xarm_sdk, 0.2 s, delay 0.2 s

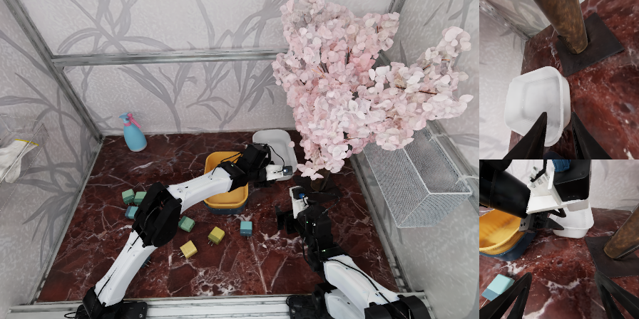R 291 -239 110, 88 22 -43, 25 -97 2, 93. L 435 -200 98, 45 -62 -64, -84 -4 -55, 34. Camera -122 -76 873, 63 0 -78, -3 -100 -2
right.set_servo_cartesian([291.0, -238.9, 110.2, 177.9, -64.7, 16.5])
right.set_gripper_position(850)
left.set_servo_cartesian([434.9, -200.4, 98.4, -139.5, -32.5, -111.8])
left.set_gripper_position(313)

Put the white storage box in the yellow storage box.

right.set_servo_cartesian([290.9, -238.9, 109.9, 177.9, -64.7, 16.5])
left.set_servo_cartesian([436.5, -204.4, 99.1, -137.7, -32.1, -112.2])
left.set_gripper_position(317)
